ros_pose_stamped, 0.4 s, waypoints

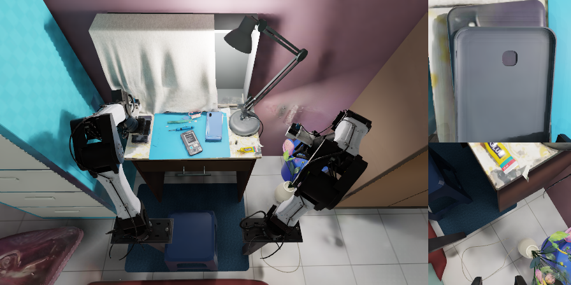R 248 -330 134, 23 43 -87, 87 -49 -1, 25. L 410 304 36, 32 -3 -95, -7 -100 1, 88. Camera -151 -13 856, 52 -1 -85, -1 -100 1
right_pose: {position: {x: 0.2484, y: -0.3301, z: 0.1343}, orientation: {x: -0.836, y: -0.486, z: -0.217, w: 0.132}}
right_gripper: {position: 0.0254}
left_pose: {position: {x: 0.4103, y: 0.3037, z: 0.0358}, orientation: {x: 0.986, y: -0.032, z: 0.161, w: 0.009}}
left_gripper: {position: 0.0880}

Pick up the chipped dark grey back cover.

right_pose: {position: {x: 0.2484, y: -0.3300, z: 0.1343}, orientation: {x: -0.836, y: -0.486, z: -0.217, w: 0.132}}
right_gripper: {position: 0.0259}
left_pose: {position: {x: 0.4111, y: 0.3007, z: 0.0334}, orientation: {x: 0.986, y: -0.041, z: 0.163, w: 0.007}}
left_gripper: {position: 0.0882}
